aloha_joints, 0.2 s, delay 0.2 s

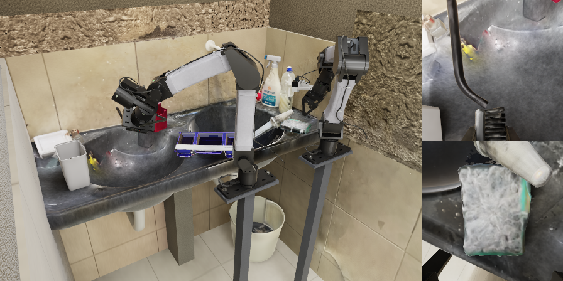R joints -38 71 49 -61 -16 -64, 200 -280 102, 26 15 -95, 46 -89 -2, 91. L joints 58 90 66 -32 36 68, 287 463 168, 74 7 -67, -23 -91 -34, 22. Camera -682 735 663, 75 -45 -49, -51 -86 0
[1.006, 1.563, 1.153, -0.555, 0.636, 1.184, 0.24, -0.662, 1.239, 0.857, -1.057, -0.274, -1.115, 0.99]

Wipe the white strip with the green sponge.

[1.006, 1.563, 1.153, -0.555, 0.636, 1.184, 0.00, -0.665, 1.347, 0.718, -0.815, -0.311, -1.096, 1.00]
